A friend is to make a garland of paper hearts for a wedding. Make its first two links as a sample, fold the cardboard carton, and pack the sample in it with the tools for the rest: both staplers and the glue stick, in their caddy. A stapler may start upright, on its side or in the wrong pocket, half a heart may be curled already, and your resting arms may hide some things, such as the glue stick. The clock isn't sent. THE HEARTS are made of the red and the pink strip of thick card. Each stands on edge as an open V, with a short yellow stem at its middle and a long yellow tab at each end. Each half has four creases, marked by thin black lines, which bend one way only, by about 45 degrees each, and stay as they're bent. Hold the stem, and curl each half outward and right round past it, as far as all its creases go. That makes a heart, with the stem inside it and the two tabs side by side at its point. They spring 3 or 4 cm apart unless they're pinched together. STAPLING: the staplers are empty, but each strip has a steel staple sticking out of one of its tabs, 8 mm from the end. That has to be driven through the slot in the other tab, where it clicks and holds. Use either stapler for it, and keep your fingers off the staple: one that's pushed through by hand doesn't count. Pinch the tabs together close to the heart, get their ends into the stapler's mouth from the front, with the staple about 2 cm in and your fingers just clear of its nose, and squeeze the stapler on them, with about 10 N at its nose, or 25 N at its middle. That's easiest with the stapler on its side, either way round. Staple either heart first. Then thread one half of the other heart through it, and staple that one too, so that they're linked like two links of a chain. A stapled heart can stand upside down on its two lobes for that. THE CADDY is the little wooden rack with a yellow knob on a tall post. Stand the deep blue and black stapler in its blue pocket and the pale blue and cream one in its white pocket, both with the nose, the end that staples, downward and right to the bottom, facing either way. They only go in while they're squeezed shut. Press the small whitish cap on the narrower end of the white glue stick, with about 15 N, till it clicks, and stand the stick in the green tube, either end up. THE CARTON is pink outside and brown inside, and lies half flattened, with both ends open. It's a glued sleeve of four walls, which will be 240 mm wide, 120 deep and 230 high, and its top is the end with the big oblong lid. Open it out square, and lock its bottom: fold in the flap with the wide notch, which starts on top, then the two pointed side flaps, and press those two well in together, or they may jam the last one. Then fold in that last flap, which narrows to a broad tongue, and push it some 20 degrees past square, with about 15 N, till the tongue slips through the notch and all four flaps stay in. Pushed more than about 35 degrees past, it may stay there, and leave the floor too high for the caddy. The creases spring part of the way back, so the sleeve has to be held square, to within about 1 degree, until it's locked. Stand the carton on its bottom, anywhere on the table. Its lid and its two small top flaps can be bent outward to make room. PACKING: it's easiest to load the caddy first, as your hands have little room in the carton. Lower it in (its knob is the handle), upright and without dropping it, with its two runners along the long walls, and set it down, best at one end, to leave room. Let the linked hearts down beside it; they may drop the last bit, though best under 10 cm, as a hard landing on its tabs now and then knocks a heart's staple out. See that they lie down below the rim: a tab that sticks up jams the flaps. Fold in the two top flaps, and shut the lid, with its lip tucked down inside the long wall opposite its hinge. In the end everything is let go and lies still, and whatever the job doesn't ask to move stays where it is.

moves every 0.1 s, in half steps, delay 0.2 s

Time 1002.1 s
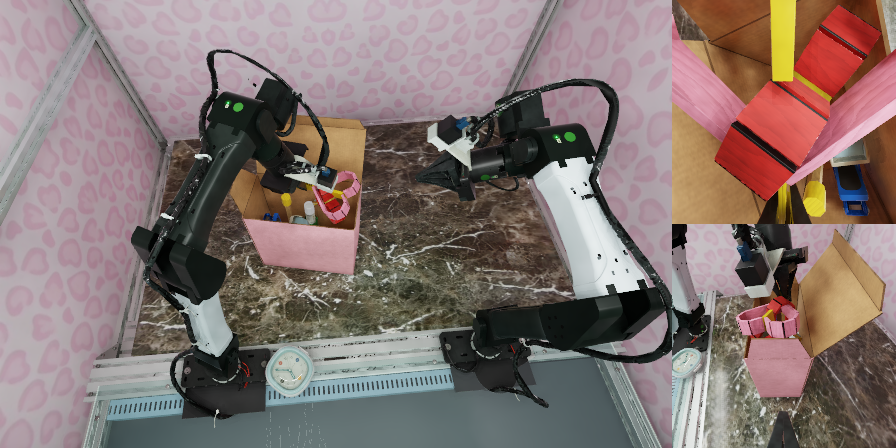C559 R533634353412546513514499599000 L477655364534593513463526411006

L483540517493492513495
L483540517493492513495
L483540517493492513495
L483536515495494514495
L487522513497496510495
L487512511501496508495
L487510511501496508495
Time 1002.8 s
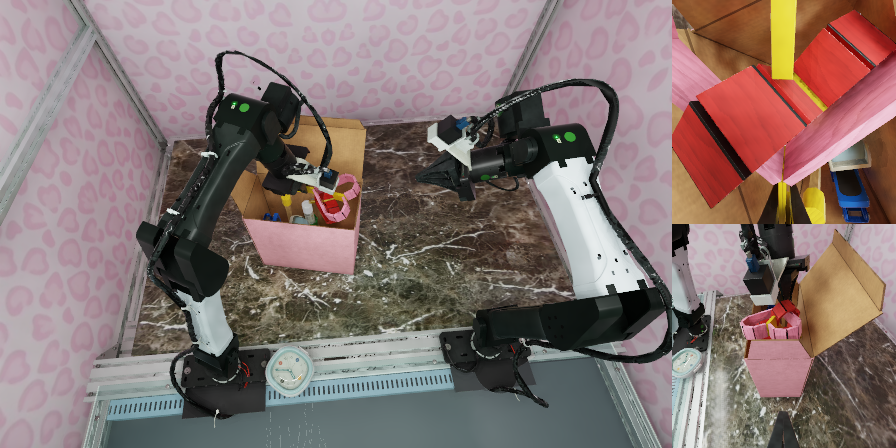C559 R533634353412546513514499599000 L477658364532594510464522409006

L487510511501496508495
L487510511501496508495
L487510511501496508495
L487510511501496508495
L487510511501498508495
L489510509501498508495
L489506509501498506495
L487504507503498506495
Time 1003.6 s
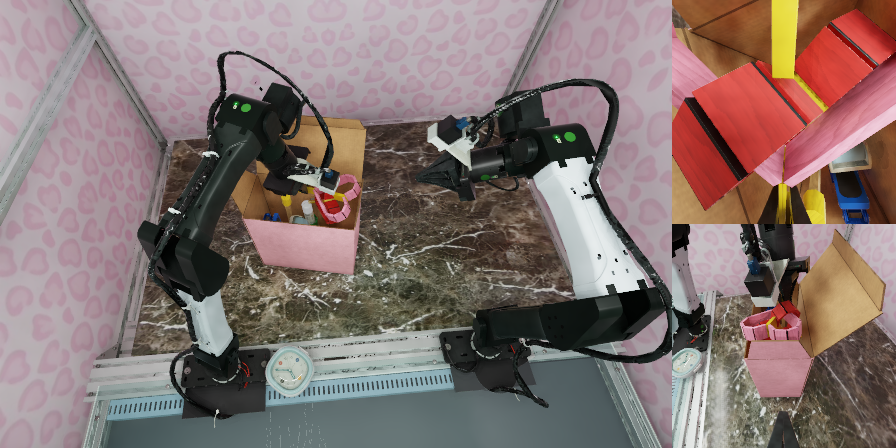C559 R533634353412546513514499599000 L477659365531595509464521409006

L487504507503498506495
L489504507503498506495
L489504507
L489504507
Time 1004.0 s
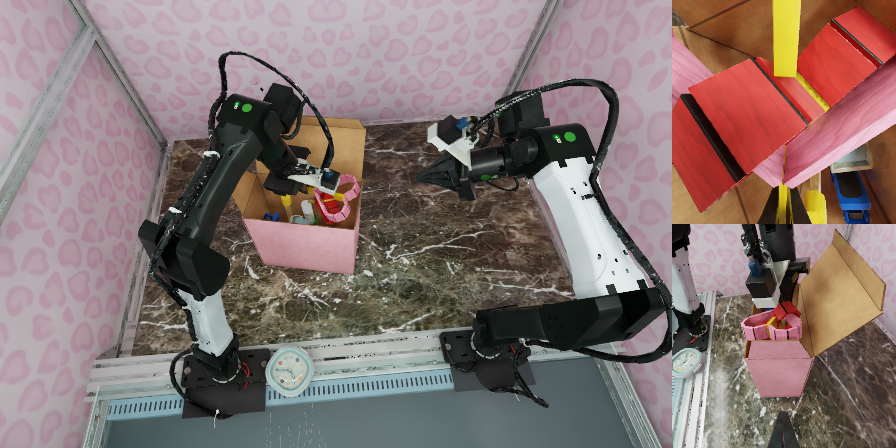C559 R533634353412546513514499599000 L477659365531595510464521409006

L490504505
L490504505
L490504505
L490502505
L490502505
L492502505
L492502505
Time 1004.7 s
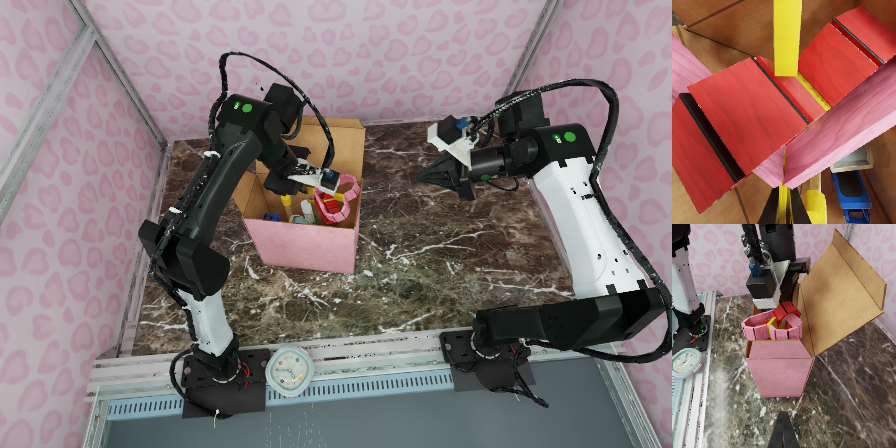C559 R533634353412546513514499599000 L477659365530595510464521409006

L492502503
L492502505
L492502503
L492502503
L492502503
L492502503
L488462501514500499495
L484420497528502496495
L482406494535504495495
L483398488535506495495
L490406481533510495495
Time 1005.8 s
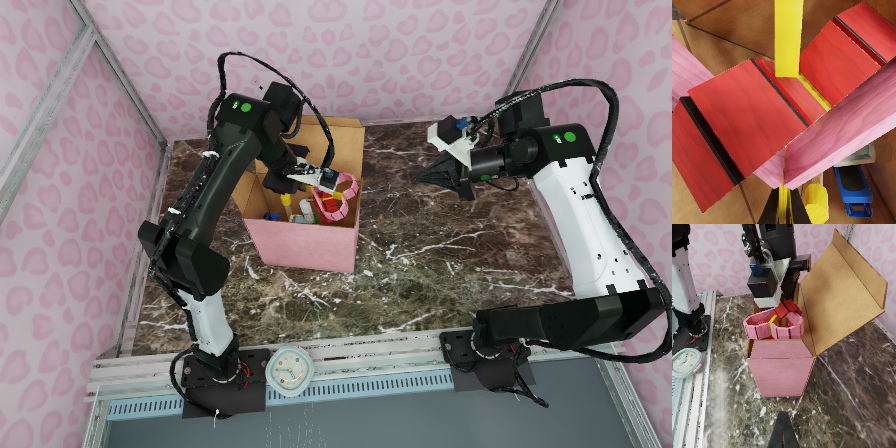C559 R533634353412546513514499599000 L475657366527595515464524410006

L496412480528512496495
L500416478530516501495
L504414480534518503495
L509420487537520509495
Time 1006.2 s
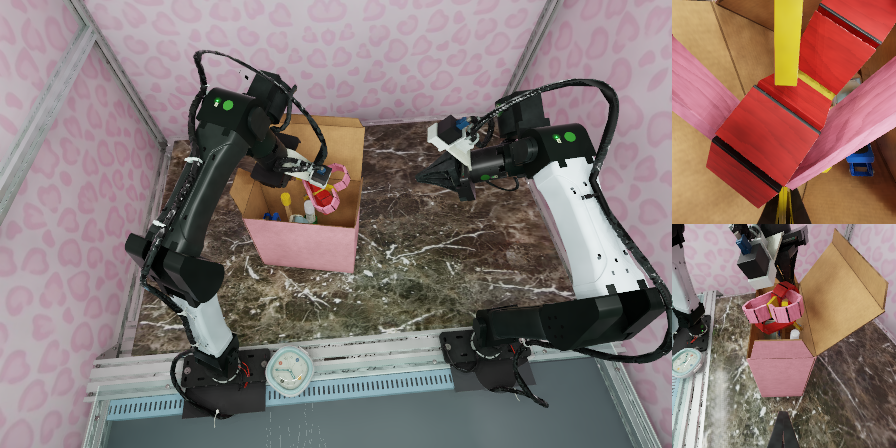C559 R533634353412546513514499599000 L471649367522594526463533413006

L512426497539520513495
L506414497543520516495
L502400496549518516495
L506416505546518520495
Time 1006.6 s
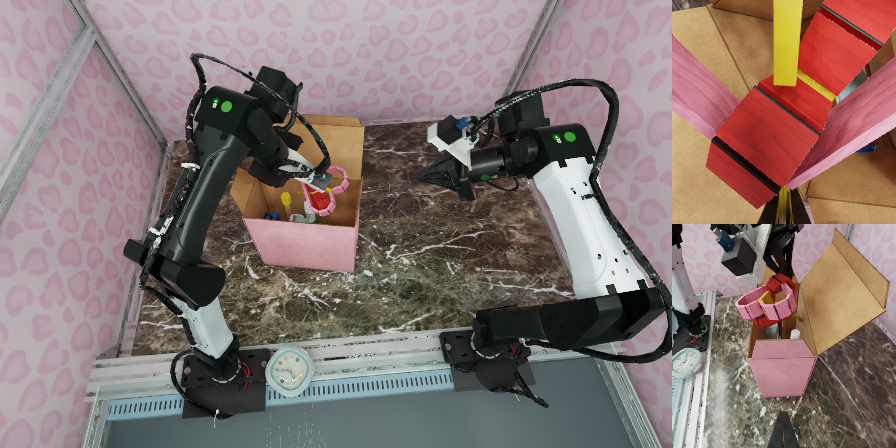C559 R533634353412546513514499599000 L471644366514593535453537420006

L513438513540518526495
L515444513538518527495
L515438515538516527495
L515438515538516527495
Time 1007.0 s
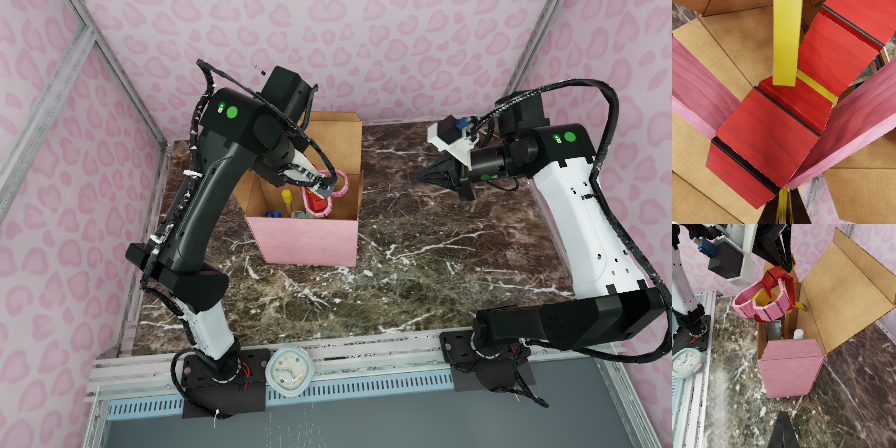C559 R533634353412546513514499599000 L472639366503589546440539430006

L515438513538516529495
L515454509533516533495
L515468507527516536495
L520466502527516534495
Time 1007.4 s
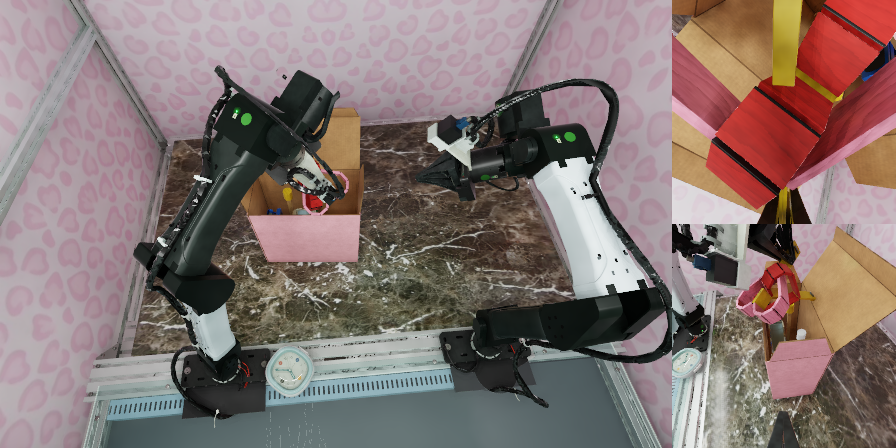C559 R533634353412546513514499599000 L473634367491581559428535441006

L522462500527516534495
L524462498525516536495
L522468496523514538495
L523470494523512538495
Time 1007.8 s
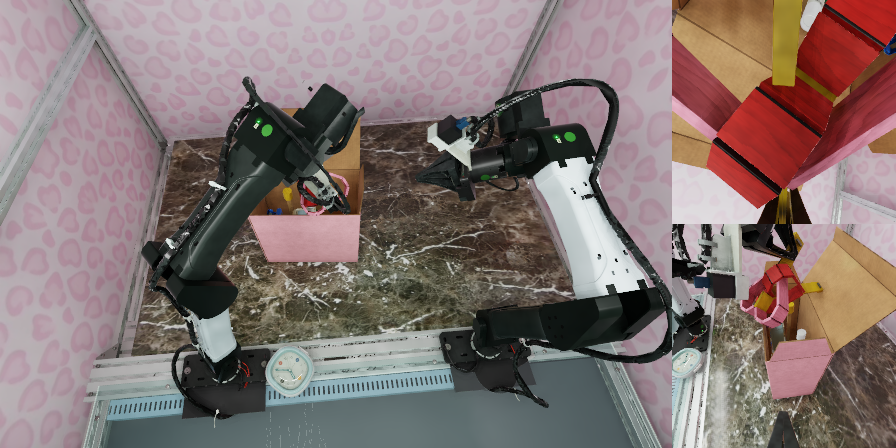C559 R533634353412546513514499599000 L476631367481570569417526450006

L521468492523512538495
L521466488525510538495
L519466488525506534495
L515472489520504526495
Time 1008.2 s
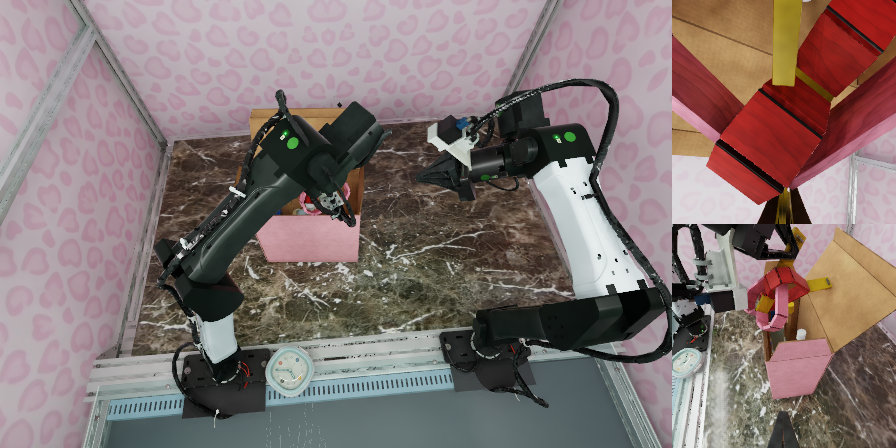C559 R533634353412546513514499599000 L480629366472557577411513457006

L511474493518504522495
L509474491516502521495
L511474489516504521495
L509472487515504517495
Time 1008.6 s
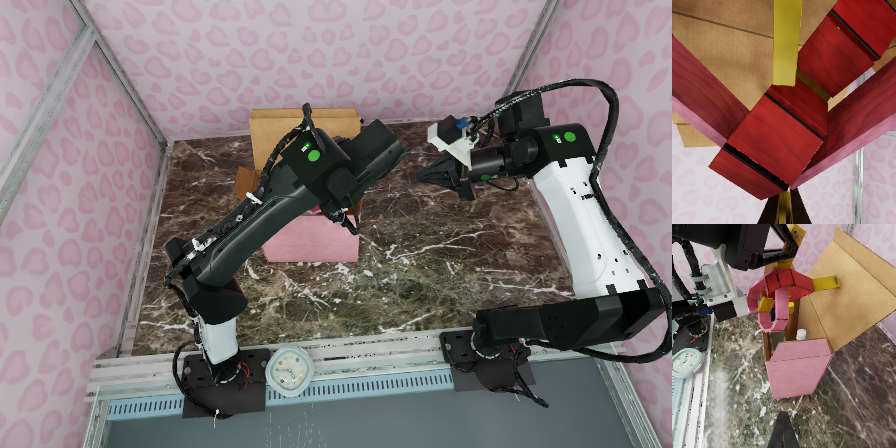C559 R533634353412546513514499599000 L483627365465545582409504460006

L507474487515504517495
L507476489513504517495
L505480488509504513495
L501480490507502509495
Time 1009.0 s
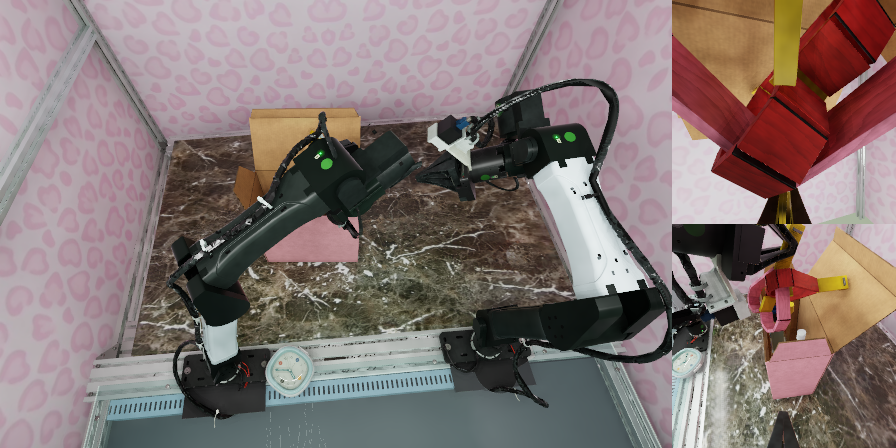C559 R533634353412546513514499599000 L485625364462536585408498460006

L499484492504502504495
L499488492
L501490492
L501490492
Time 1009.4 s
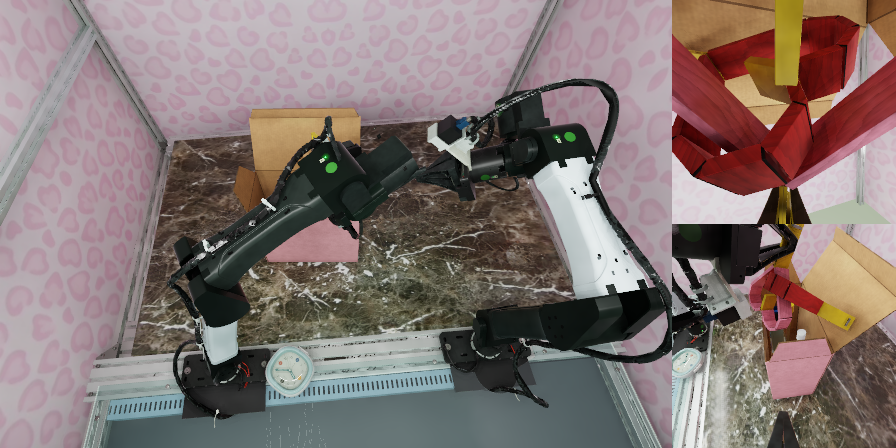C559 R533634353412546513514499599000 L486624364461531587408496460006

L501490492
L501490490
L501490490
L501490492
L499490492
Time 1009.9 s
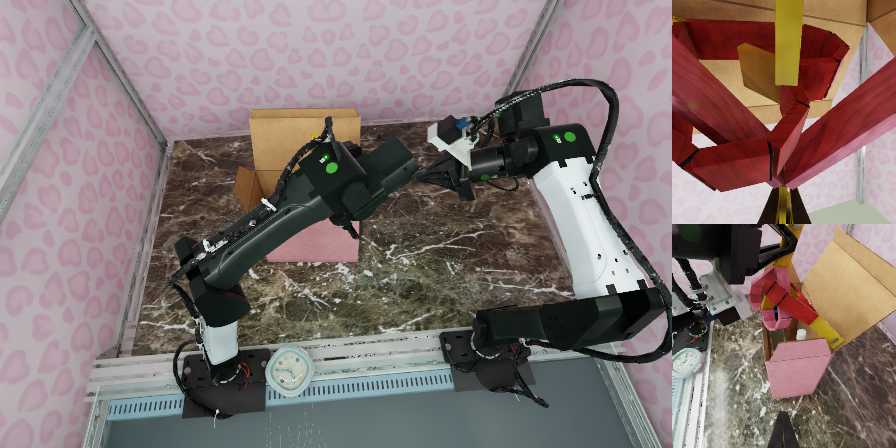C559 R533634353412546513514499599000 L486624364461531587408496460006

L499490494
L499490492
L499490492
R487498509512492505514 L495472494505502494495
R474496518525484510510 L491454493507502487495
R462494527537476515515 L488446495510500483495
R453494530543470518507 L486444495510500481495
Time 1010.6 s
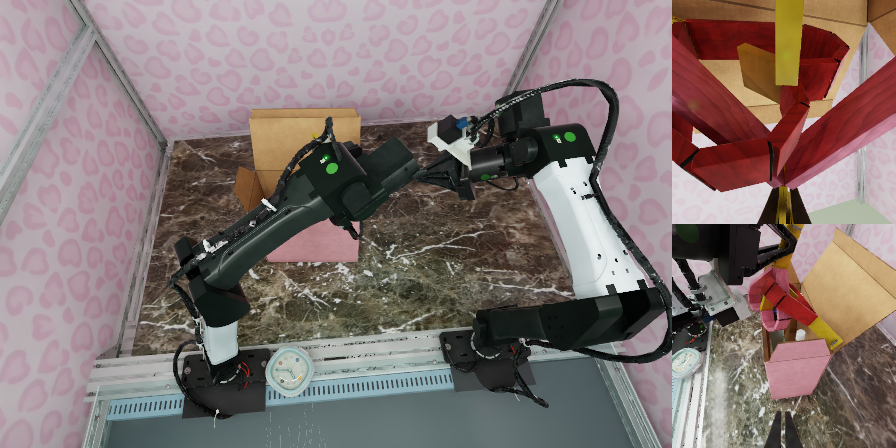C559 R532634354412545514514497599007 L486623364461531587408497460006

R449490532547468518514 L486456497507500487495
R449488532548466520510 L488466497507500491495
R449486530550466520514 L490472497505500492495
R449486530550466522509 L488472497505500490495
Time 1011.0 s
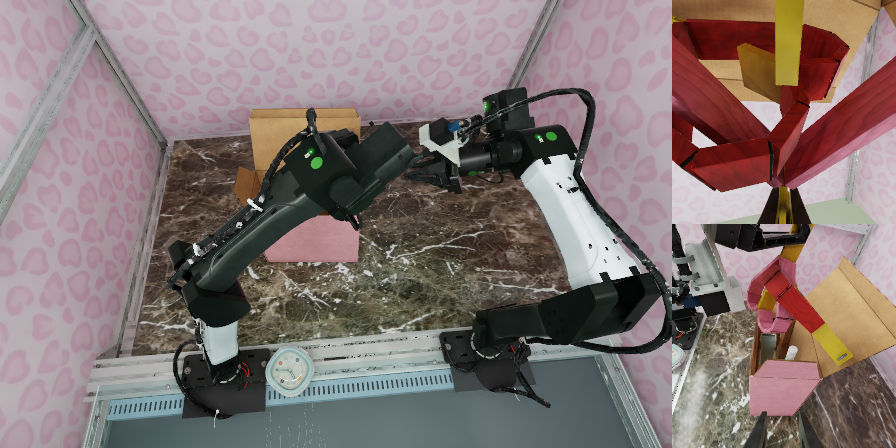C559 R527634358408537510502480598025 L485616364464530589408507460006

R458482524546470520514 L490478499503500492495
R464476517543474518510 L492490499500500498495
R469470513539478515505 L494496499
R471464510539478515500 L496502500498500502495
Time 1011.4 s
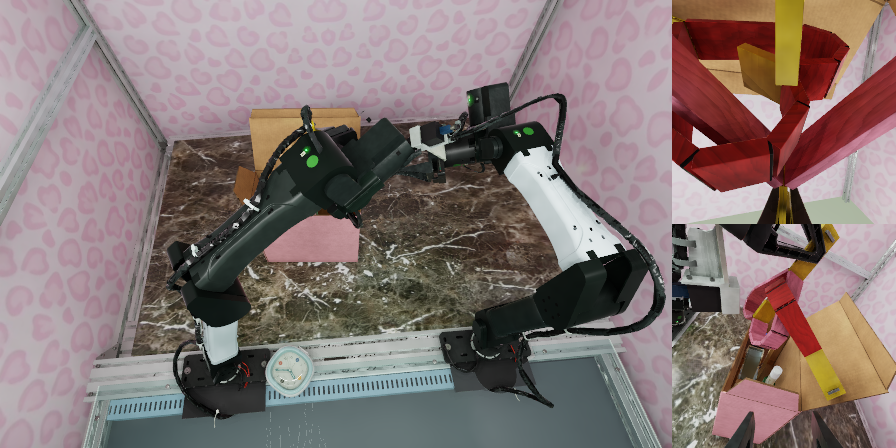C559 R520634363404528504492460591042 L485615364464529589409509460006

R465466515543474516500 L496502498
R458470520547472518500 L496498498
R454478522549470518500 L494498497
R458482518547470518500 L494496497
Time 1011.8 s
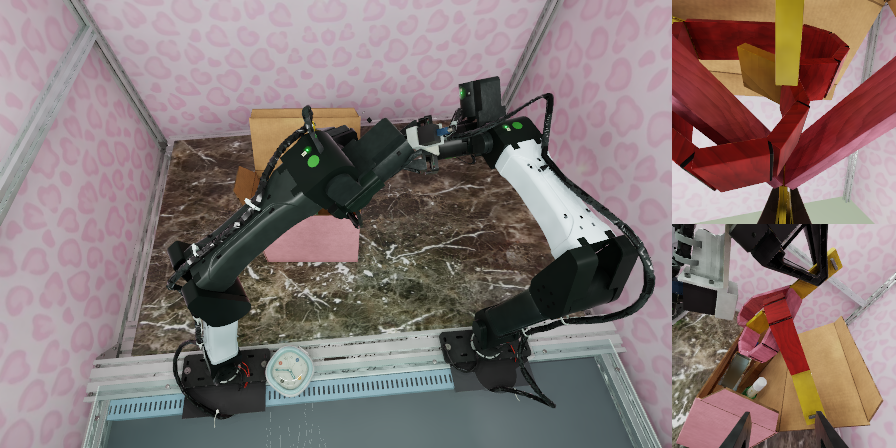C559 R516631366403522498486444582045 L485615364464529589409509460006

R467480513541474516500 L492494495
R473478508535478515500 L492494495
R476480502529482513500 L492494495
R482484498521486510500 L492494495
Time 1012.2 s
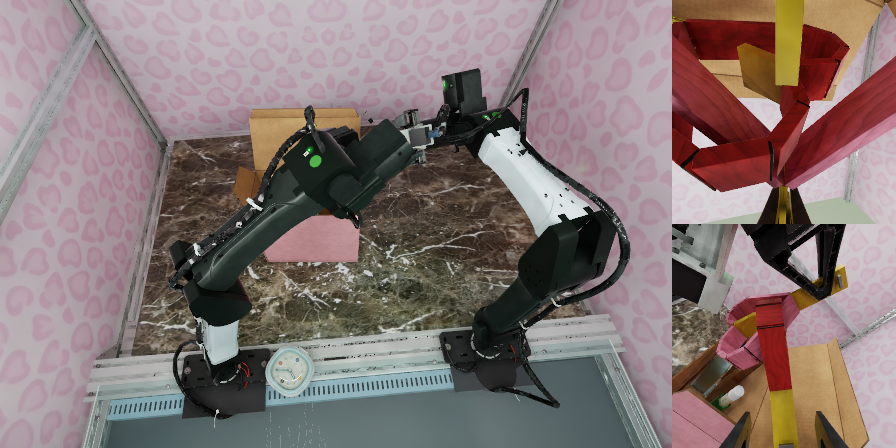C559 R510630370402517490480429568045 L485615364464529589409508460006

R486492497513490507500 L492494497
R492500495506492505500 L492494497
R492506495502494502500 L492494495
R492514495498494500500 L492494495
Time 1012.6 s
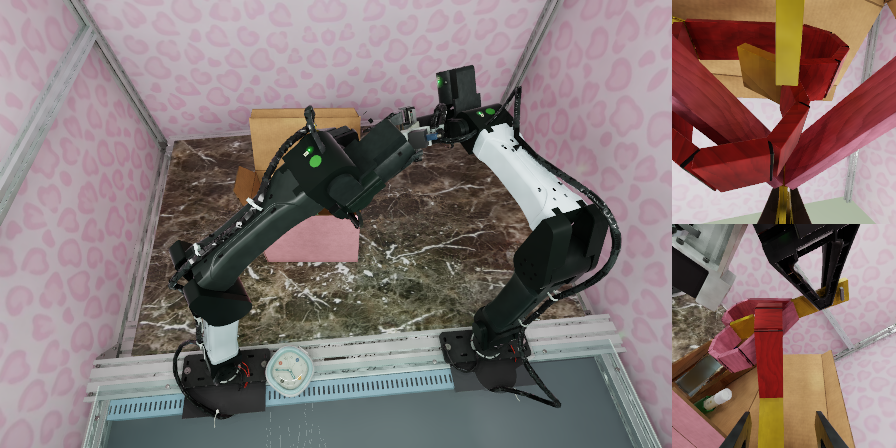C559 R509629371402515486480423561045 L485615364464529589409508460006

R492516495496496500500 L492494497
R494514495494496499500 L492494495
R495512494494496499500 L492494495
R494510495496496500500 L492494495
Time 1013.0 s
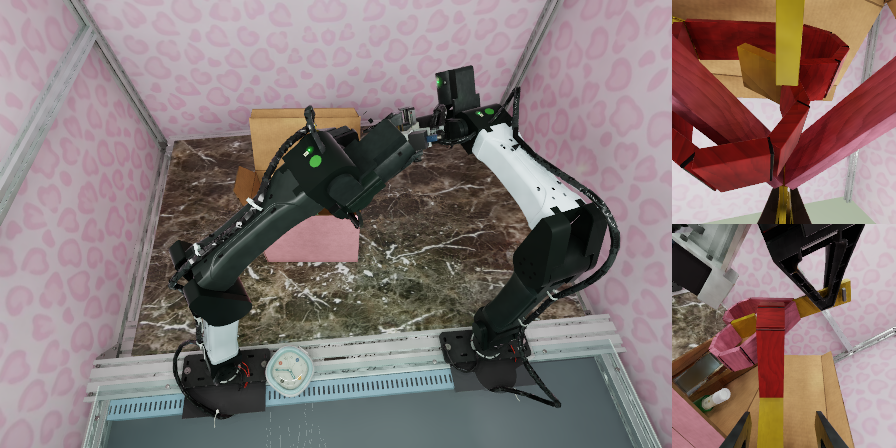C559 R508630371402515486480422559045 L485615364464529589409508460006

R495510494496496500500 L492494495
R495510494494496499500 L492494495
R494510495494496499500 L492494497
R495510494494496499500 L494494497
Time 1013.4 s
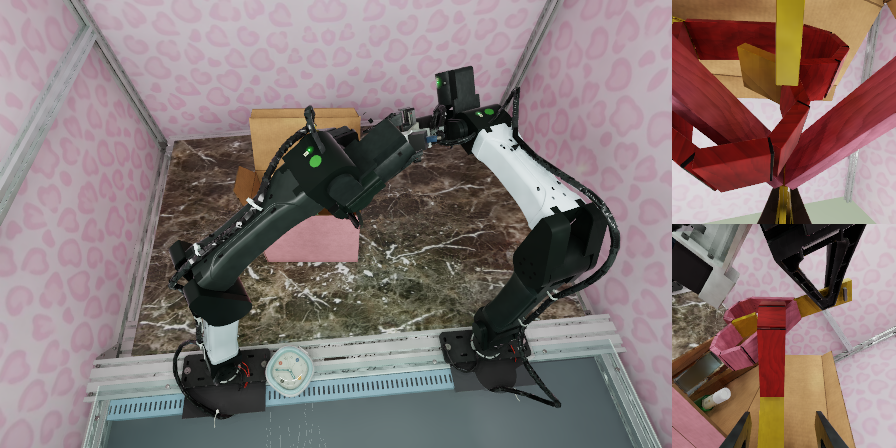C559 R508630371402515486480422559045 L485616364464529589409507460006

R494510495494496499500 L494492497
R494508495494496499500 L494492497
R494508495494496499500 L494492497
R495508494494496499500 L494492497
R495506494 L496492498
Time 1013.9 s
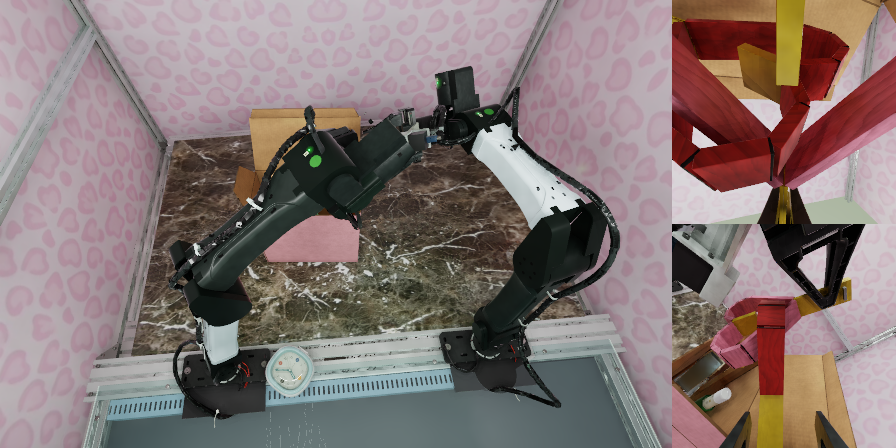C559 R508630371402515486479422559045 L485616364464529588409506460006

R495506494 L496492498
R495506494 L496492498
R494506495 L496492498
R494506495 L496492498
R495506494 L496494500
R495506494 L496496500
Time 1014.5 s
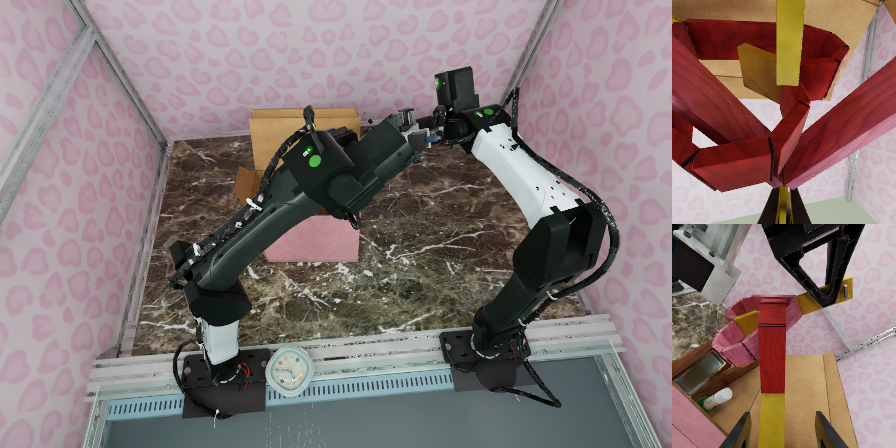C559 R508631371402515485479423560045 L485615364464529588409506460006

R495504494 L496494500
R495504494 L498494500
R495504494 L498496500
R495504494 L498496500
R494504495 L498496500
R494504495 L498496500
R496504498 L498496500
R496502498 L498496500
L498496500
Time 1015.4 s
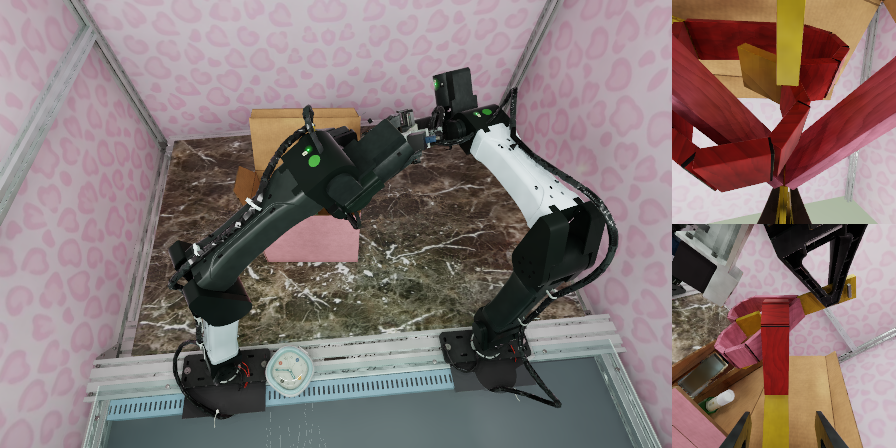C559 R508631371402515484479424561045 L485615364464529588409507460006

L498496498
L498496498
L498496498
R487488485504500502500 L498496498
R478476470508500503500 L498496498
R467480469508500503500 L498496498
R464478475508504501500 L498496498
R466490493506508499495 L498496498
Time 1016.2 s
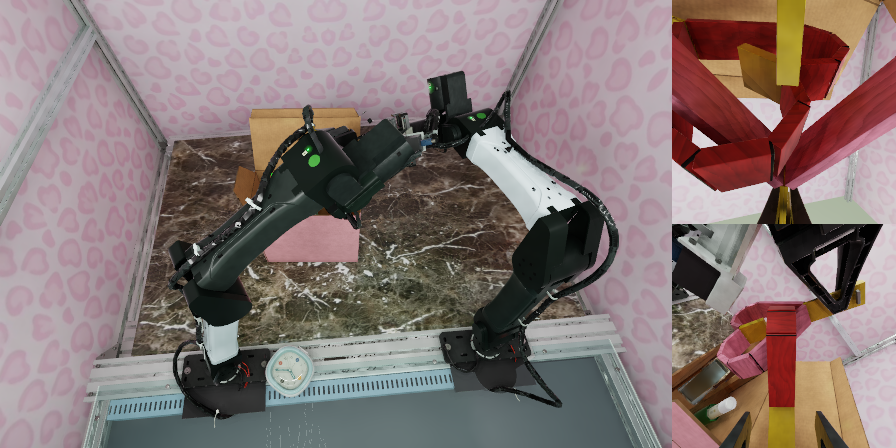C559 R505632368403514481477424561045 L484615364463529588409507460006

R473504508500510496495 L498496498
R479510514499510494500 L498496498
R483512517499510494500 L498496498
R485516517499510494500 L498496498
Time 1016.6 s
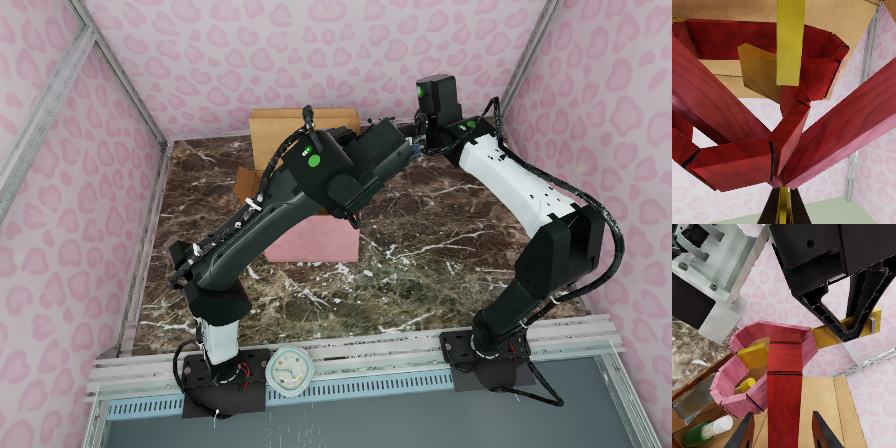C559 R499631364403514479476423559041 L484615364463529588409507460006

R484518519499510494500 L498496498
R486516517498508496500 L500496498
R483516513498508496500 L500496500
R481516508498508496500 L502496500
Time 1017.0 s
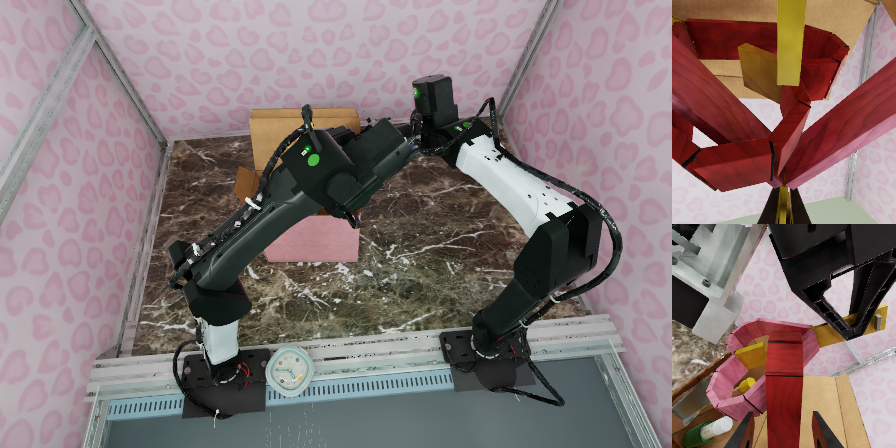C559 R498631365403515480476423560040 L484615364463529588409506459006

R481514506500508496500 L502496500
R485512507500508496500 L504496500503502494495
R489510509500506496500 L508496501503502492495
R491510509500506496500 L508496501505502490495
